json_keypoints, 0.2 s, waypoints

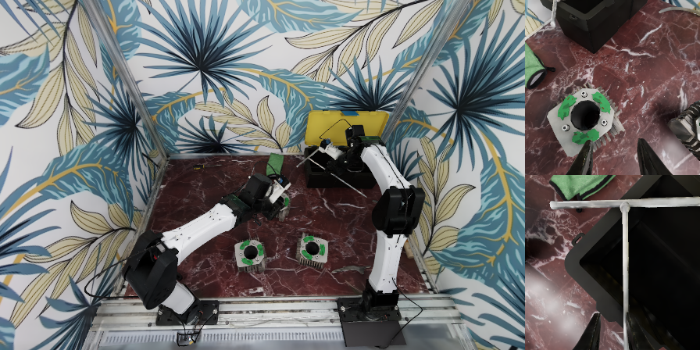R 499 -238 164, 32 32 -89, 69 -73 -1, 23. L 320 -6 190, 45 -60 -66, -80 -61 1, 37. Camera -102 69 880, 62 -2 -78, -2 -100 1
{"right": {"points": [460.3, -276.5, 271.1, 484.0, -222.1, 164.6, 513.8, -253.6, 164.0]}, "left": {"points": [265.4, 65.9, 268.9, 297.1, -23.6, 190.2, 342.5, 10.9, 189.9]}}

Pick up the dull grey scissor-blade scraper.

{"right": {"points": [418.7, -281.3, 298.2, 446.8, -229.7, 191.2, 480.0, -259.1, 195.0]}, "left": {"points": [265.4, 65.9, 268.9, 297.0, -23.7, 190.2, 342.6, 11.0, 189.9]}}
